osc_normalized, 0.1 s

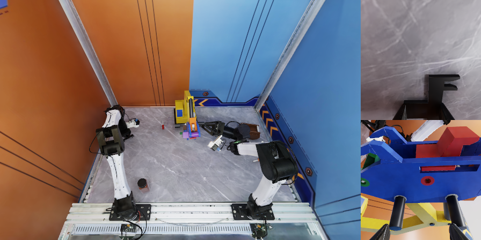R 362 -77 252, 24 96 16, -46 -3 89, 64. L 461 431 15, -1 -2 -100, -79 -61 2, 36. Camera -128 55 874, 65 0 -76, 0 -100 0

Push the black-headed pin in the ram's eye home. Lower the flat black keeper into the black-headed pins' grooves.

[0.002, 0.001, 0.000, 0.000, 0.000, 0.000, -0.34, 0.120, -0.086, 0.066, -0.073, -0.158, 0.010, 1.00]
